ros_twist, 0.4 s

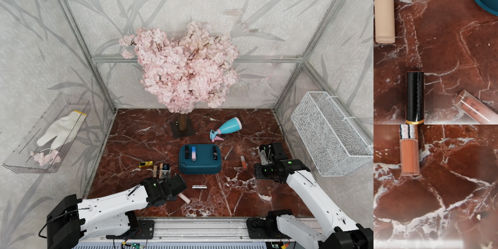R 220 -287 115, 35 -1 -94, -1 -100 0, 38. L 152 150 84, 44 -3 -90, -3 -100 2, 38. Camera -117 60 889, 63 0 -77, 0 -100 0

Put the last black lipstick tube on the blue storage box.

right_twist: {linear: {x: 0.000, y: 0.000, z: 0.000}, angular: {x: 0.00, y: 0.00, z: 0.00}}
right_gripper: {position: 0.038}
left_twist: {linear: {x: -0.033, y: 0.015, z: -0.007}, angular: {x: 0.02, y: -0.01, z: -0.01}}
left_gripper: {position: 0.039}
